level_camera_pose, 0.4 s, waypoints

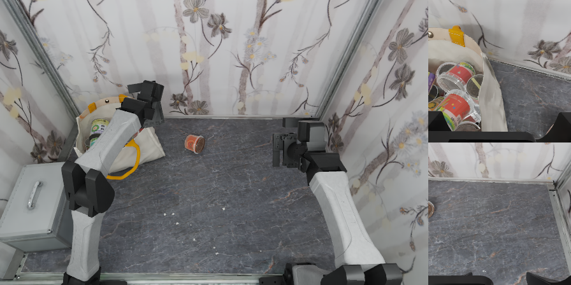R 246 664 465, -2 67 75, 100 -1 4, 74. L -225 703 648, -22 68 70, 96 1 29, 45. Camera 895, 1 78 62, 100 -2 0
R561666366498567575600499504074 L444676412478568570596501529045

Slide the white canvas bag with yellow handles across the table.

R561666366498567574600499504074 L441663409477565573596500530044
